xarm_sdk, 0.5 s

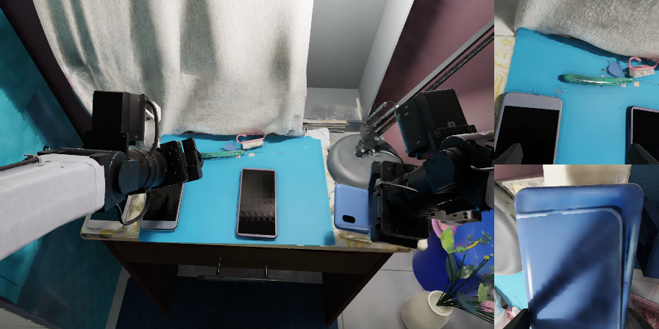R 322 -147 85, 28 15 -95, -96 8 -27, 74. L 398 187 81, 61 -20 -77, 10 -94 32, 85. Camera 46 38 581, 59 4 -81, 6 -100 -1
right.set_servo_cartesian([322.4, -147.4, 84.7, -164.0, 9.3, -92.2])
right.set_gripper_position(668)
left.set_servo_cartesian([398.0, 187.0, 80.5, 157.2, -33.5, 19.1])
left.set_gripper_position(764)

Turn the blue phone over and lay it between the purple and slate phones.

right.set_servo_cartesian([340.2, -108.4, 130.0, -142.0, 26.4, -75.7])
right.set_gripper_position(574)
left.set_servo_cartesian([401.3, 137.8, 116.9, 127.7, -23.9, 35.7])
left.set_gripper_position(762)
